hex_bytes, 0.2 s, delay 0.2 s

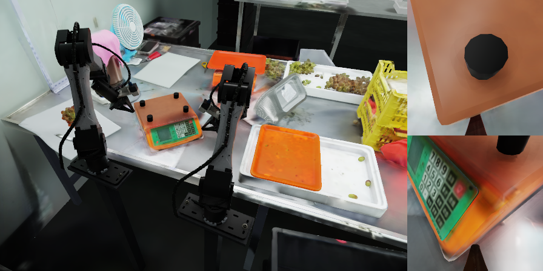R 2 697 840, -81 57 13, 19 4 98, 0. L -326 670 935, 62 78 5, 6 2 -100, 0. Camera 731, 0 66 75, 100 0 0

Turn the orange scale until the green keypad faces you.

80C7C780C81080280CFFF8247D98157F781880AFFF
